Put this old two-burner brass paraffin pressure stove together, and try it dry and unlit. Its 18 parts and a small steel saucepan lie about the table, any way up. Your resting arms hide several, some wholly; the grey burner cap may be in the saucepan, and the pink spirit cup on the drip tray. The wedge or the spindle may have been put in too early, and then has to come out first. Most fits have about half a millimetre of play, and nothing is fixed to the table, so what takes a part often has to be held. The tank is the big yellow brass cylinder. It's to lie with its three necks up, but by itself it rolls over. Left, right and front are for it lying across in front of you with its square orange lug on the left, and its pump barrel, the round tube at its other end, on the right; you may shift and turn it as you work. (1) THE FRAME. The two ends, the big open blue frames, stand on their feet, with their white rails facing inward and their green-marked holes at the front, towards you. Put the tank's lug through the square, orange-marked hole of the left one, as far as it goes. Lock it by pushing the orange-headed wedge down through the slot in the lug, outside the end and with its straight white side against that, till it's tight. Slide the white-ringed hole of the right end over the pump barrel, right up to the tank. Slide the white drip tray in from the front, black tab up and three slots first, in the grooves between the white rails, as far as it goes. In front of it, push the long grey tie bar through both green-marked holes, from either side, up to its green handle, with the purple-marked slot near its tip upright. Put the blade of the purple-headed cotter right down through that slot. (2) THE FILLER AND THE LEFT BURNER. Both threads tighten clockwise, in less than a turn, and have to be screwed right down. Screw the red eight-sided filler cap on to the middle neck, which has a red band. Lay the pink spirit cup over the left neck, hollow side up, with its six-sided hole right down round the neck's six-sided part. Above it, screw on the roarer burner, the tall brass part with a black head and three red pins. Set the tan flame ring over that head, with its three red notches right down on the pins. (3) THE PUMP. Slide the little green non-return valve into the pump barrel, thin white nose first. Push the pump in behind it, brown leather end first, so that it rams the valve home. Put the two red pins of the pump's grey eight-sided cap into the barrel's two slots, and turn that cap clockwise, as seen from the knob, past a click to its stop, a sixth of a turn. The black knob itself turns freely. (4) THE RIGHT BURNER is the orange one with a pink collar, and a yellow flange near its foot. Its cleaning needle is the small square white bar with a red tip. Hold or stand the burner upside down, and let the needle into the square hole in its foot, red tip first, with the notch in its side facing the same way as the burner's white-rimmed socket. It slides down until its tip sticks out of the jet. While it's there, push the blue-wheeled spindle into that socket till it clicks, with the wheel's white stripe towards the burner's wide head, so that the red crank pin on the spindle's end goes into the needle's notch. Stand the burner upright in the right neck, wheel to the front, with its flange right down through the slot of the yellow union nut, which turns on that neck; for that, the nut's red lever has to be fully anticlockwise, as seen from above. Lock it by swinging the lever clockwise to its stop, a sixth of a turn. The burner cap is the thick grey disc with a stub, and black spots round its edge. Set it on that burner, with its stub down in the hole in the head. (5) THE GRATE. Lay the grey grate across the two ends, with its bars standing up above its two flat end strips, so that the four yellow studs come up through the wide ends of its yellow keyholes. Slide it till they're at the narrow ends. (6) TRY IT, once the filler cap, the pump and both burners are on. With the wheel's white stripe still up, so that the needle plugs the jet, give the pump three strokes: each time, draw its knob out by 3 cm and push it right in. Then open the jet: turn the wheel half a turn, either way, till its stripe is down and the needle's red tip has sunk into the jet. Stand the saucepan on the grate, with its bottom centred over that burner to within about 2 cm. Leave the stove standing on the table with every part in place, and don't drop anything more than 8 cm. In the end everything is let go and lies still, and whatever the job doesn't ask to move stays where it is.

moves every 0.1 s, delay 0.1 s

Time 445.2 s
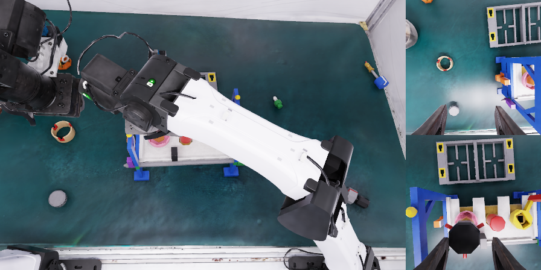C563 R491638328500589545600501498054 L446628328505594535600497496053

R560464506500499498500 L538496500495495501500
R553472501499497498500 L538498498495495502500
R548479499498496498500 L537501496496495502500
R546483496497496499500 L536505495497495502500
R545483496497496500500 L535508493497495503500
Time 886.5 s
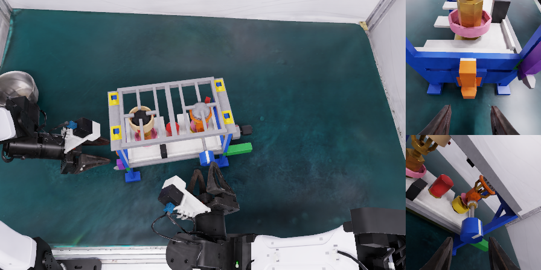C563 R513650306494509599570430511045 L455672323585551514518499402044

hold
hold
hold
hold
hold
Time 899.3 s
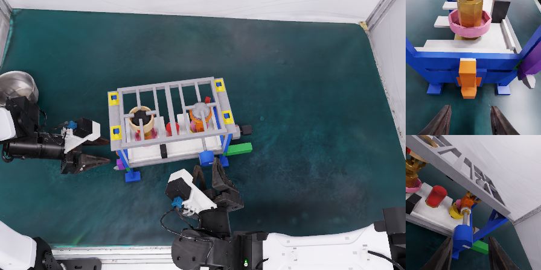C563 R513646307491510599578439513045 L455672323585551514518499402044

R500508501501501499500
R500508500
R500509500501501499500
R501511500501501498500
R501509501
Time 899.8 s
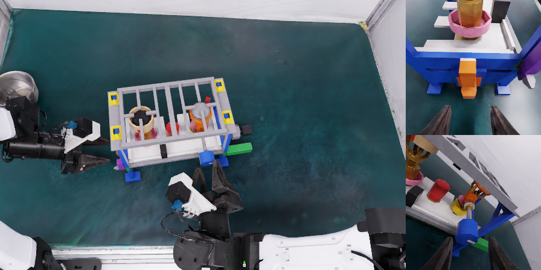C563 R514649307491510599577437513045 L455672323585551514518499402044

R500505501
R499502501
hold
R500502501
R500502501
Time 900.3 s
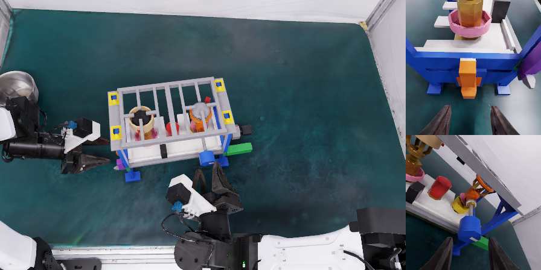C563 R514650307491509599576437513045 L455672323585551514518499402044

hold
hold
hold
hold
hold
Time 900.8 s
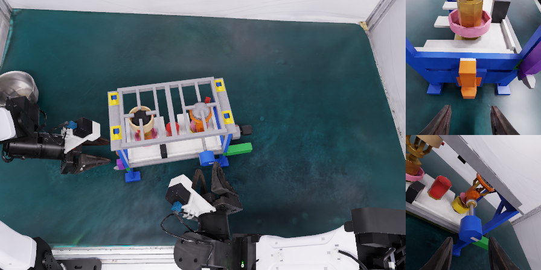C563 R514651307492509599576436512045 L455672323585551514518499402044

R499501506
R499501511500501500500
R498501513
R498501513
R496500508
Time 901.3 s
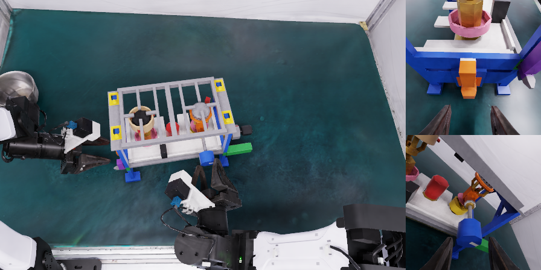C563 R514651309494508600576436509045 L455672323585551514518499402044

R496500507
R496501508
R496502510
R496502507
R495502505
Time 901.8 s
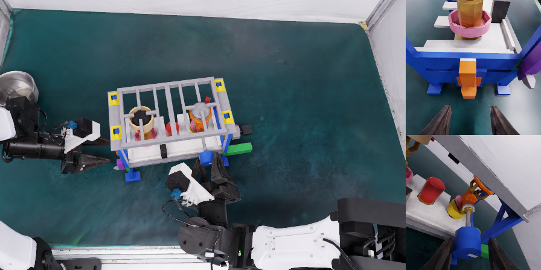C563 R514651312495508600576436509045 L455672323585551514518499402044

R495501504
R496502504
R497501503
R496501502
R497501502
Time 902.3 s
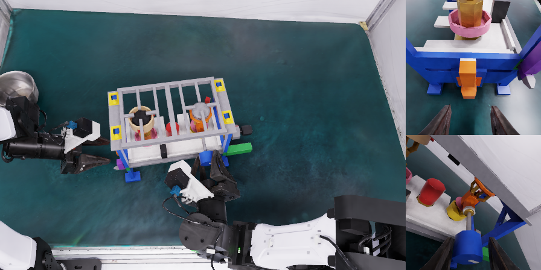C563 R514651313494508600576436509045 L455672323585551514518499402044

R497502502
R497502501500498500492
R498502501500499500492
R498501500
hold
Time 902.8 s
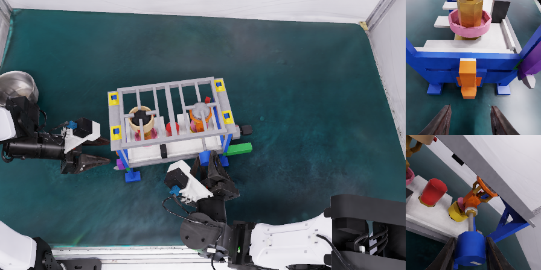C563 R513651314493508599576436510038 L455672323585551514518499402044

hold
hold
R500499500500500501463
R500499500500500501463
R500499500500500501470
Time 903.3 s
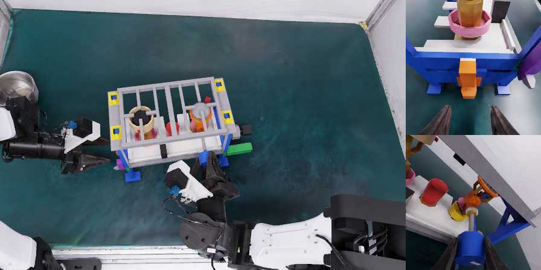C563 R513651314493508599576436511031 L455672323585551514518499402044

R500499500500500501470
R500499500500500500470
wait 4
R499500500498499508490
R499500500497499516490
R499500500496499522490
R499500499495498525490
R499501499495498527490
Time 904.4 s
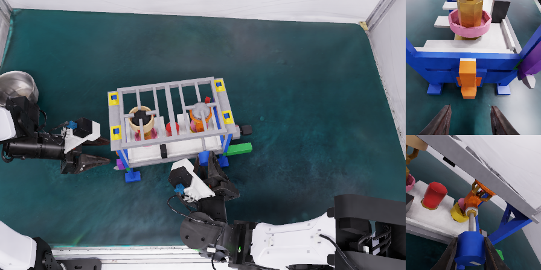C563 R513652314492510599584446512031 L455672323585551514518499402044

R498501500494498529490
R498500500494498529490
R498500499494498529490
R499500499494498529490
R498501499494498529490
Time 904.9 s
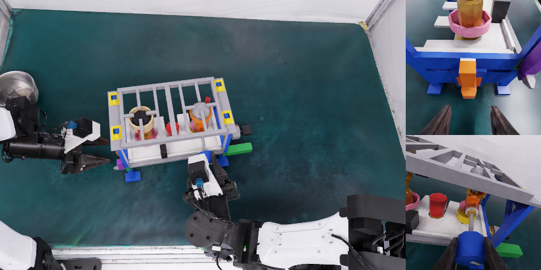C563 R513652314487512598596477516031 L455672323585551514518499402044

R499501499494498529490
R499501499495497529490
R499501499495497528490
R498501499495497528490
R498501499494498528490
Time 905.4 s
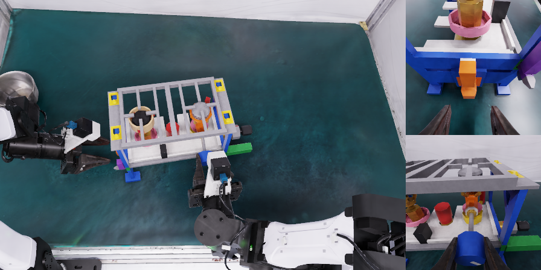C563 R513652314481513597598512518031 L455672323585551514518499402044

R498500499494498528490
R499500499494497528490
R499501499494497528490
R499501499494497528490
R499501499494497527490
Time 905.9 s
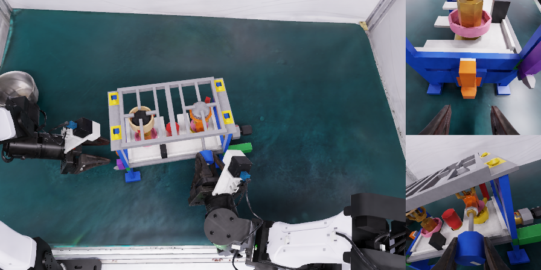C563 R512652314475512596588545517031 L455672323585551514518499402044

R498501499495497527490
R498501498495498527490
R498501498496498520490
R499501499498499512490
R499501499499499506490
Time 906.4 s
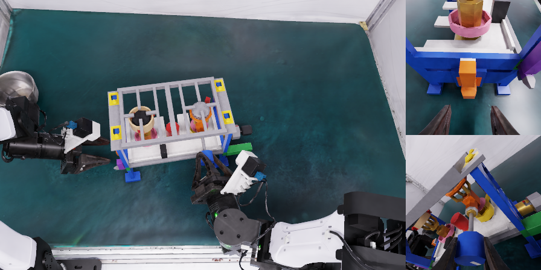C563 R512652314471509595570570515031 L455672323585551514518499402044

R499501499499499503490
R499501499
R499501499
hold
hold
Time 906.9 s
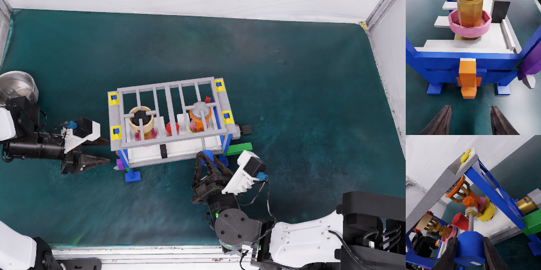C563 R512652314471509595567573514031 L455672323585551514518499402044

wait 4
R499500500
R499500500500500500525
R499500500500500500525
R499500500500500500523
hold
hold
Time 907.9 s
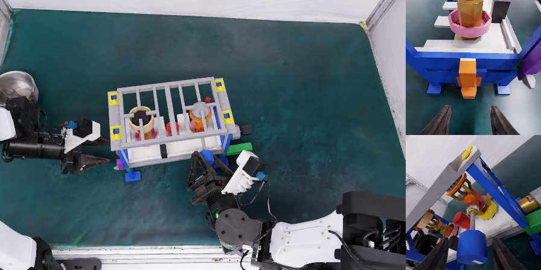C563 R512652314469509595567573515054 L455672323585551514518499402044

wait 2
R503499496
R504499491
R506499486
R507499484
R509498486
R509497489
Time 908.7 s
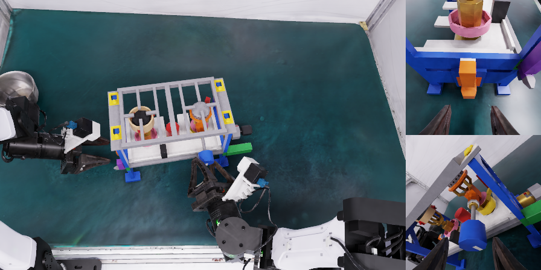C563 R512652310468509594567573515055 L455672323585551514518499402044

R509498490
R508499490
R508499490
R507500491
R506500494
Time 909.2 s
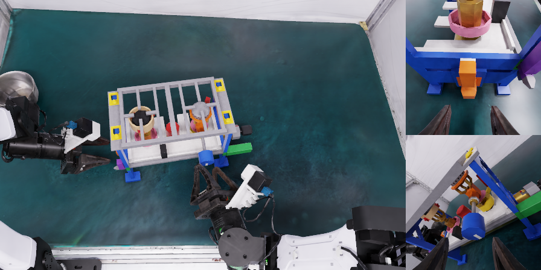C563 R513651306469509595566574515055 L455672323585551514518499402044

R506500497
R505500498
R505500498
R504500498
R504499498
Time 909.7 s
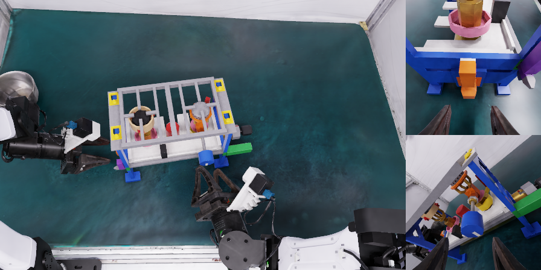C563 R514651305470509595566573514055 L455672323585551514518499402044

R503499499
hold
hold
hold
hold
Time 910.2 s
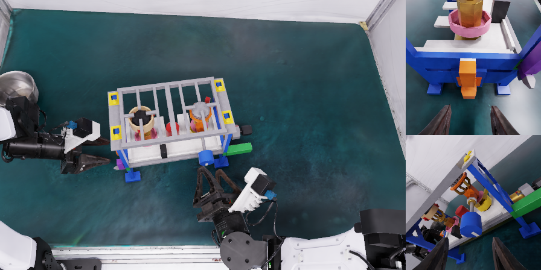C563 R515651305470509595567573514055 L455672323585551514518499402044

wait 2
L488502506503497507500
L476504511506493514500
L465505516508489520491
L460506518508487523491
L457507520507486523495
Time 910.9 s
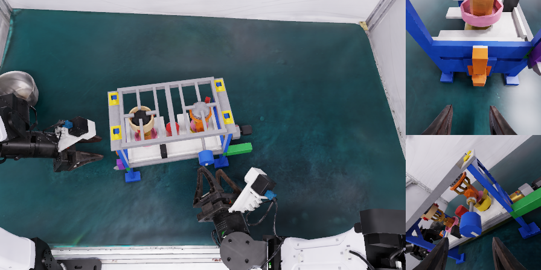C563 R515651305470509595567573514055 L448672325577559523524507403038

L455507520507484523500
L452506520507483523500
L451503520508482523500
L449500521508481522500
L448498520509480521500
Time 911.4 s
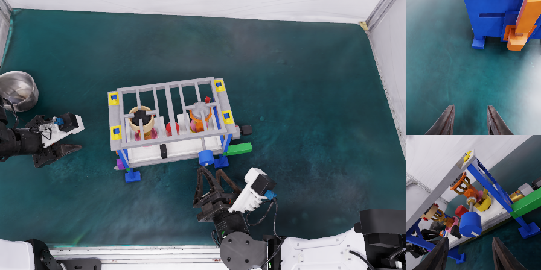C563 R515651305470509595567573514055 L433672331555573542538523410036

L447495519509479521500
L447493518510478520500
L446489517511477520500
L445487516511477519500
L444485514512476518500
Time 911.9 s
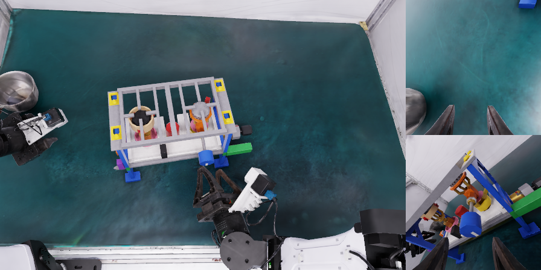C563 R515651305470509595567573514055 L416671334526577558551540424036

L444483513513476518500
L458486511510482514500
L461484510511483513500
L463483509511484512500
L462483507511484512500
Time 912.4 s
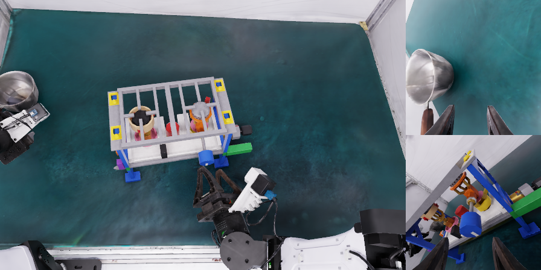C563 R515651305470509595567573514055 L403668336501574568558555440036

L469483508509487510500
L473484507509488509500
L475485505509489509500
L476486504509489508500
L477485505508490508500
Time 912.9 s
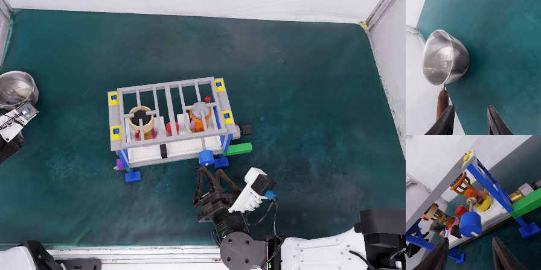C563 R515651305470509595567573514055 L395667335488569571561562450036

L478484506508491508500
L479485505508491508500
L479486503508491507500
L481486504508492507500
L484486505507493506500
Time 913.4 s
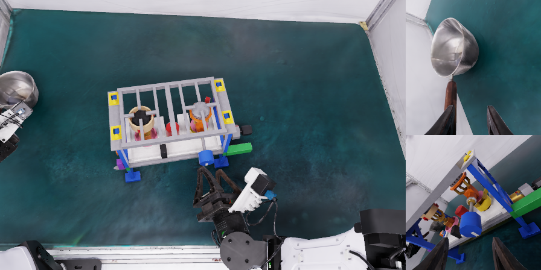C563 R515651305470509595567573514055 L391666335480566572561566456036

L487486506506494505500
L488487505506495505500
L489487505506496505500
L489487505505496505500
L491488505505497504500
